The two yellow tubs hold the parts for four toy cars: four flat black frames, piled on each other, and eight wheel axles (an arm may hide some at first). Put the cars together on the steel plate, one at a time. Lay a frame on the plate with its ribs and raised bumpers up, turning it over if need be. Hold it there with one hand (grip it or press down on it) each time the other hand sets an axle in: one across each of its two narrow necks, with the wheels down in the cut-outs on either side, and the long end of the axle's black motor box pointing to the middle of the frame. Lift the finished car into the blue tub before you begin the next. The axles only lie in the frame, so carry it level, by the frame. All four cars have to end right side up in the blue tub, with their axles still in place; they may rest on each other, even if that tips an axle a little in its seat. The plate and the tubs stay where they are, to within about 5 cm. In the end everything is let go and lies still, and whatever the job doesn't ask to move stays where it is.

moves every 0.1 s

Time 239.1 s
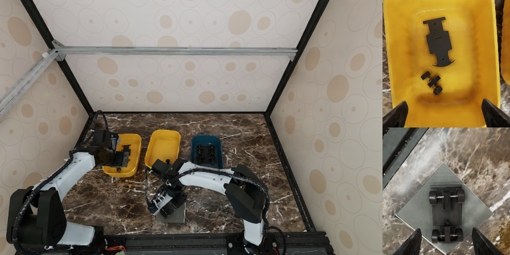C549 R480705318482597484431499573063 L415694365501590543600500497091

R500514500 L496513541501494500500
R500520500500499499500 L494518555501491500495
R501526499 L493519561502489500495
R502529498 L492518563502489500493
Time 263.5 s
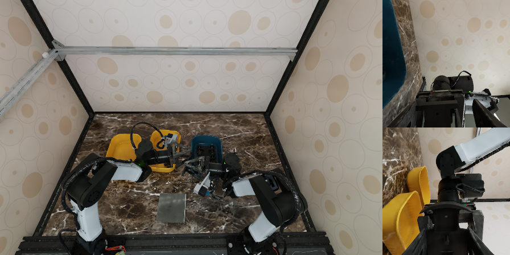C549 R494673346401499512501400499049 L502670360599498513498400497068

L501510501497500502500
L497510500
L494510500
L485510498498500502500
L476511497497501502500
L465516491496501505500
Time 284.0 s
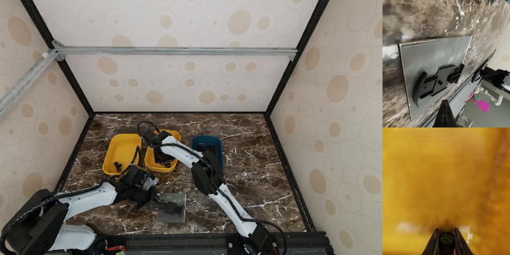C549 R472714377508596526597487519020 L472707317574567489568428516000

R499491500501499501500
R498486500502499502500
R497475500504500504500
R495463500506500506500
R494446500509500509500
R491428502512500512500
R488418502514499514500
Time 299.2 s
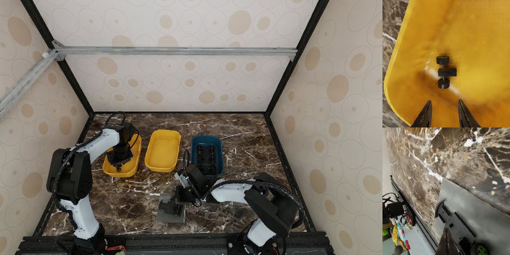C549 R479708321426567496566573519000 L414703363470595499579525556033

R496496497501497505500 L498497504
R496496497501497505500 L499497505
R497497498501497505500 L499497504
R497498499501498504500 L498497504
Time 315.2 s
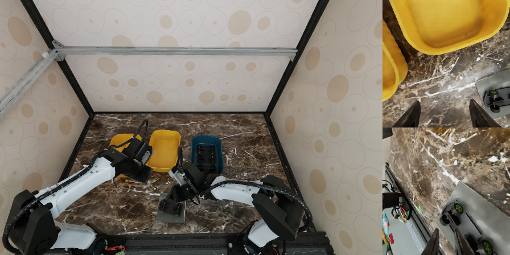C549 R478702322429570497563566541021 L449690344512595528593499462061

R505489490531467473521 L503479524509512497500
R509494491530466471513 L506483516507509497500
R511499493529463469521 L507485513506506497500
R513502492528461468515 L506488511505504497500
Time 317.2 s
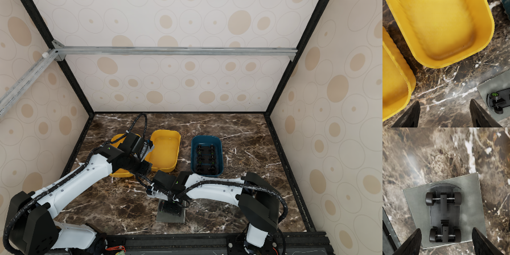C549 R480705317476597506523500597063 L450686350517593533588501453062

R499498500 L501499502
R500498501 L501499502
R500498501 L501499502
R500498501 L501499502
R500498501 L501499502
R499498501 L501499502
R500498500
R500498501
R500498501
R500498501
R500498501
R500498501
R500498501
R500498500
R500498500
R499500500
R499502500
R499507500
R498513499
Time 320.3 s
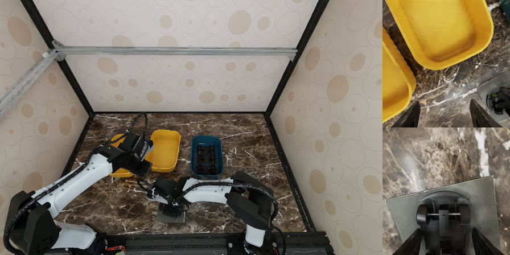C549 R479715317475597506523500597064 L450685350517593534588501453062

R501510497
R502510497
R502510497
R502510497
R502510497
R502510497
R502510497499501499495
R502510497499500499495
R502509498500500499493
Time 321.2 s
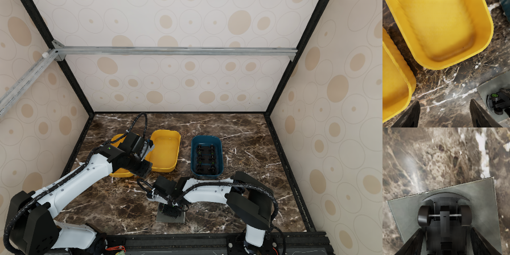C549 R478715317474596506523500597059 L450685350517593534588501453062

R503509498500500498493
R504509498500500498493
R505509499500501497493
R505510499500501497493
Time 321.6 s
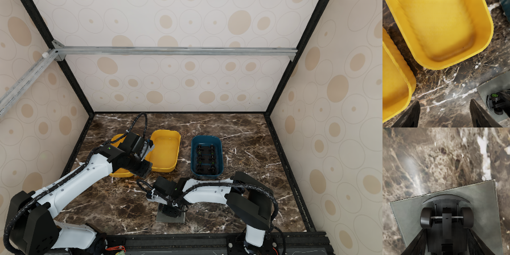C549 R478715316473596506523500597050 L450685350517593534588501453062

R506510499500501497493
R506509499499501497493
R506510500499501497495
R506509500500501497495
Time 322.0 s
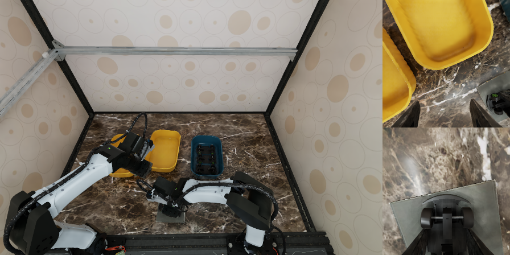C549 R478715316473596506523500597049 L450685350517593534588501453062

R506509500500500497506
R506509500500500497500
R506510500499500497500
R506509499499500497500
R506507500500501497500
R506504500500500497500
R506495499499500497500
R506486499499501497500
R507470499500500497500
R506454500
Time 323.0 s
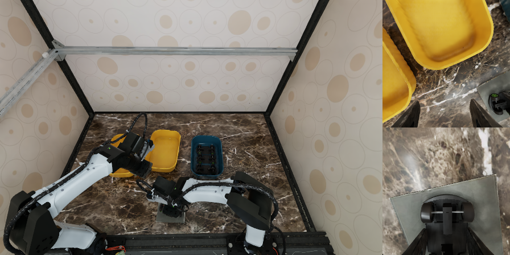C549 R479713316477597505523500597049 L450685350517593534588501453062

R505442505
R505436509
R517444519501498502500
R528454528500496500500
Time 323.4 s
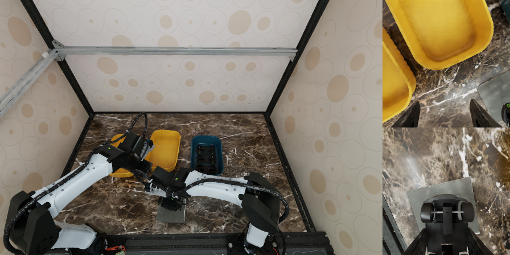C549 R480699320476597507524499597049 L450685350517593534588501453062

R538468537500495499500
R539475541500492500500
R540478543500489501500
R539477546501488503500
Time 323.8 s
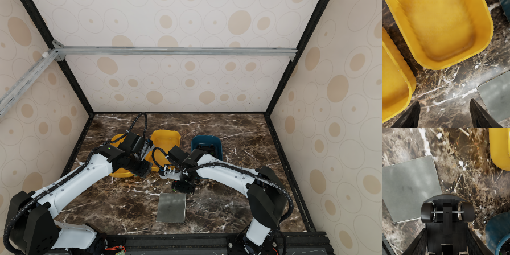C549 R494696335479598506524499597049 L450685350517593534588501453062

R538477549502487504500
R538480548501486503500
R536484545500485502500
R534488542499485501500
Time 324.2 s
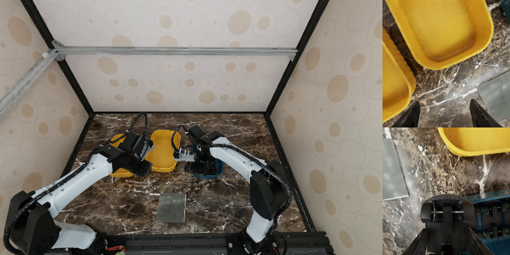C549 R507691354477597507518497598049 L450685350517593534588501453062

R535491539498485501500
R535492539498486502500
R530499532498487502500
R523507524498488502500
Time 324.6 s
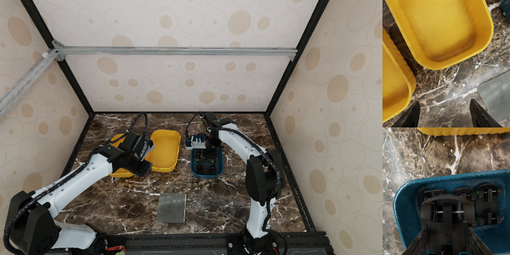C549 R519692370477597506512497599049 L450685350517593534588501453062

R513520511498490502500
R505527504498492503500
R500525501499494503500
R499523500499496503500
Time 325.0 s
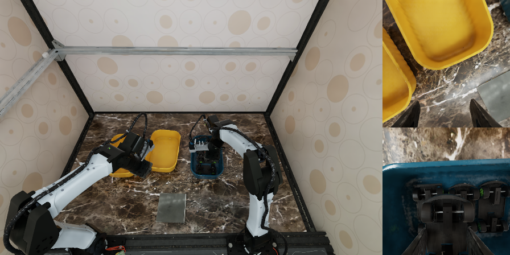C549 R522701371478598502505499600049 L450685350517593534588501453062

R498515501500497503500
R498509501500498504500
R498503500500498503500
R498501499499498503500
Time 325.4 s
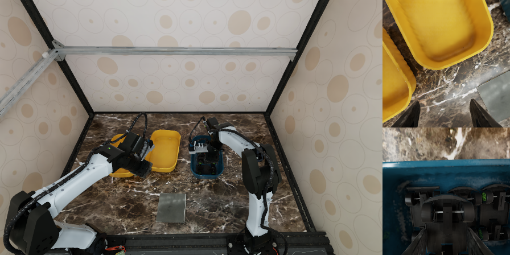C549 R521704372477597504504497600049 L450685350517593534588501453062

R499500497498499503500
R500500496498499502500
R500500495497499502500
R500500495497499502500
R500500495497499502500
R500500495497499502500
R500500495497499502500
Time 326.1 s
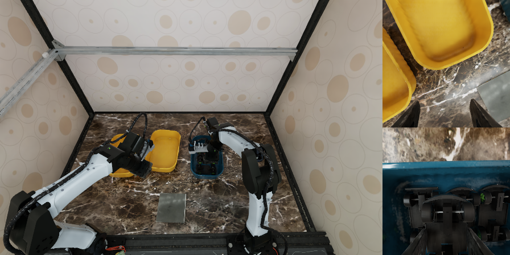C549 R521704373477597504504497600049 L450685350517593534588501453062

R500500495497499502500
R501500495497499502500
R501500496
R501500496
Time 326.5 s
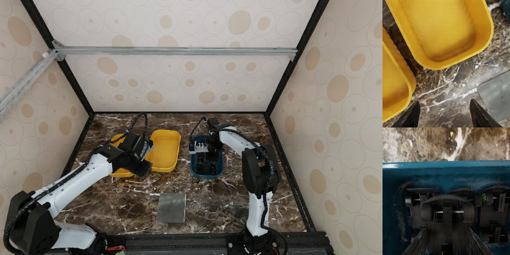C549 R521704372475597503504498600049 L450685350517593534588501453062

R500500497
R500499497
R500499497
R501499497
R501499498
R500499498
R500499498
R500499498
R500499498
R501499498
hold
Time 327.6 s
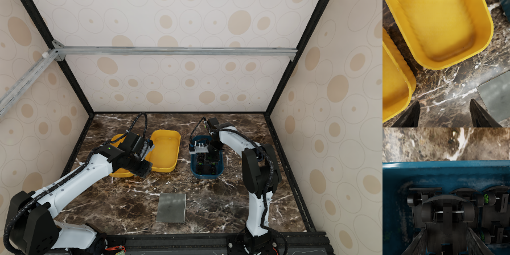C549 R521705372475597502503499600049 L450685350517593534588501453062

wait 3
R500500500
R499502500
R499505500
R499509500
R498512500
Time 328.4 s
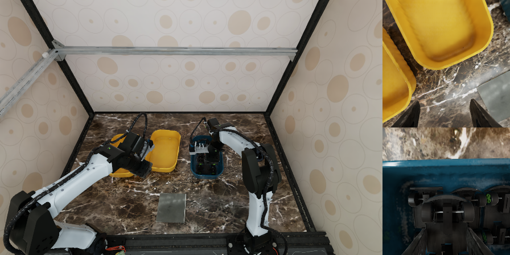C549 R521705371475597501503500600049 L450685350517593534588501453062

R498514501
R497512502
R497509502
R497505502
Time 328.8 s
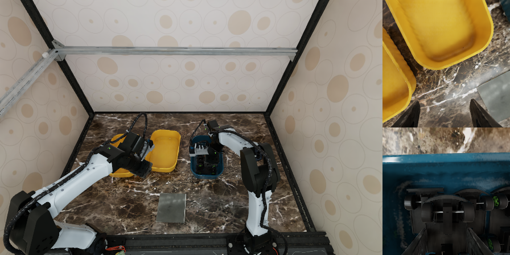C549 R521709371475597500503501600049 L450685350517593534588501453062

R498503502
R498502502
R499502502
R499502501501500500514
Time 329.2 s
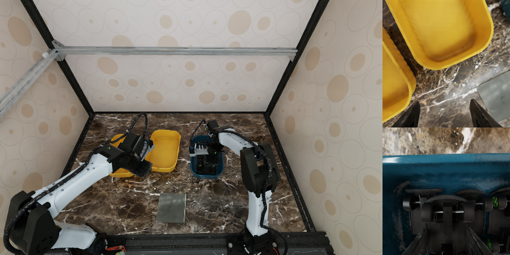C549 R521709371475597500503500600051 L450685350517593534588501453062

R499502501501500500510
R498502501501500500505
R498502501
R499502501
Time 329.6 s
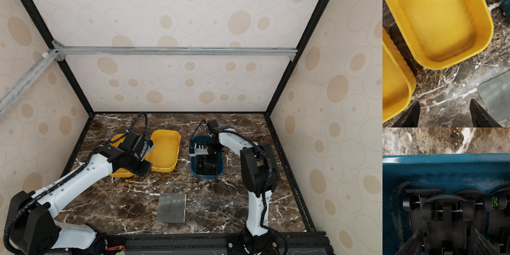C549 R521709371475597501503500600059 L450685350517593534588501453062

R499502501
R499502501
R499502501
R499501501
R499499501
R499494500
R500490500
R500483500
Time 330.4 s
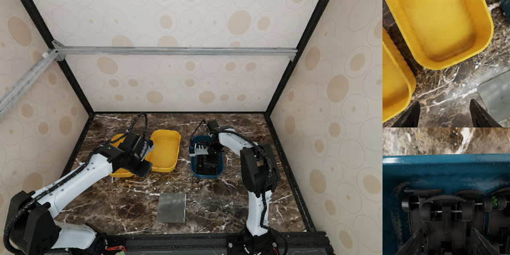C549 R521709371475597501503500600059 L450685350517593534588501453062

R500476501
R499467501502502501500
R498461499503504501500
R498457490503513502500
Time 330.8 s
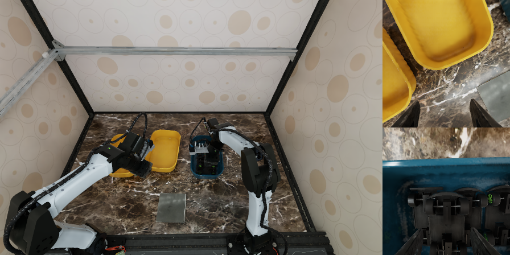C549 R521705371475597500505502600059 L450685350517593534588501453062

R496452483504522504500
R494452473506535506500
R493458463505545507500
R493464461505552507500
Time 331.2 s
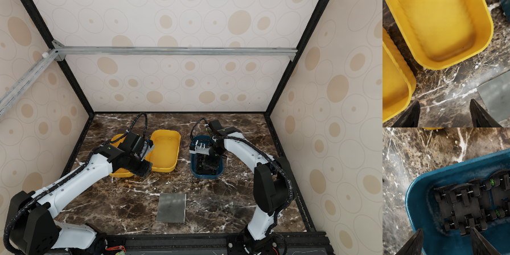C549 R520693359473596509534501594059 L450685350517593534588501453062

R493466468506557507500
R495473478507553507504
R498479485507549507500
R501488495506537505500
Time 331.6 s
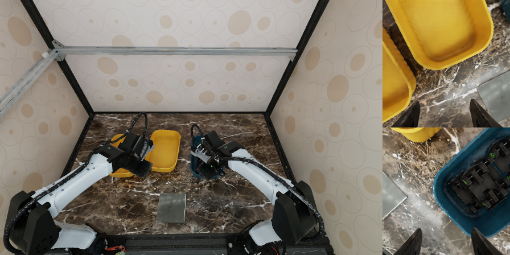C549 R518688348476595521567501574062 L450685350517593534588501453062

R501492502506527504500
R501492508507518503500
R500491509507511503500
R499488509508507503500
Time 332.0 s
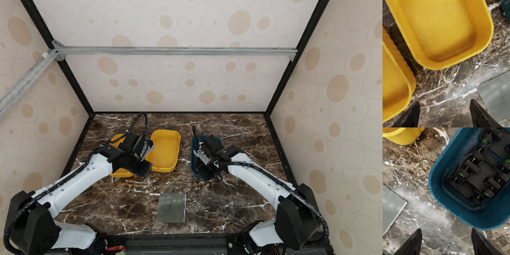C549 R518689346480595525581502559062 L450685350517593534588501453062

R498487509508504503500
R498487509508503502500
R498487508508503502500
R498487508507503502500
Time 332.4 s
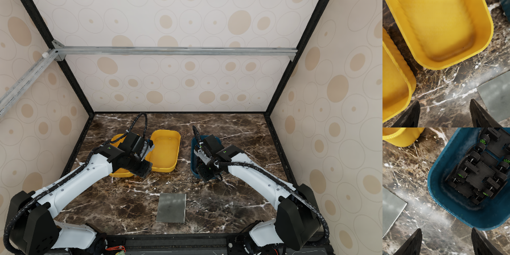C549 R518689346480595525582502558062 L450685350517593534588501453062

R498487508507502502500
R498487508507502502500
R498487508507502502500
R498487508507502502500
R498487508507502502500
R498487508507502502500
R498488507507502502500
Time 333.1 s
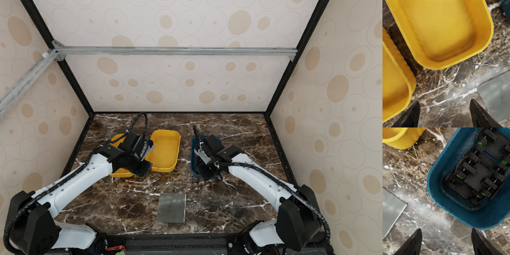C549 R518688347480594527582501557062 L450685350517593534588501453062

R498490506506501502500
R498494505504501501500
R499498503
R499499502
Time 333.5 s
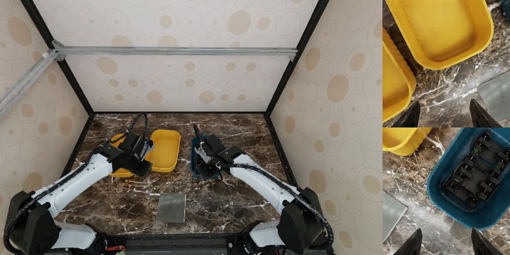C549 R518686348479593531583500556062 L450685350517593534588501453062

R499499502
R499499502
R499499502
R499499502
R499499502
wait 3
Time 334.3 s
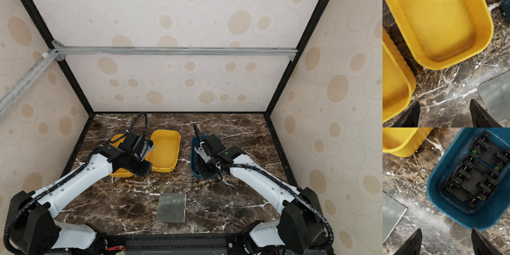C549 R518686348479592532583499556062 L450685350517593534588501453062

hold
hold
hold
hold
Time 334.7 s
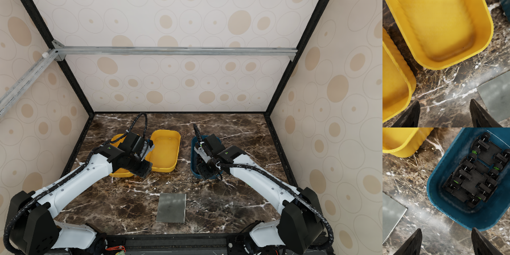C549 R518686348479592532583499556062 L450685350517593534588501453062

hold
hold
hold
hold
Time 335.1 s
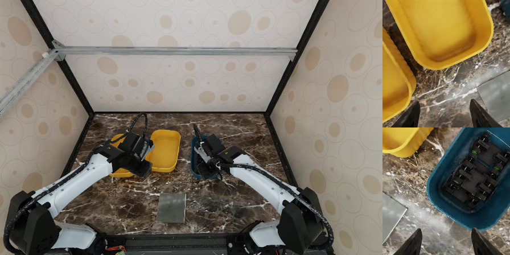C549 R518686348479592532583499556062 L450685350517593534588501453062

hold
hold
hold
hold
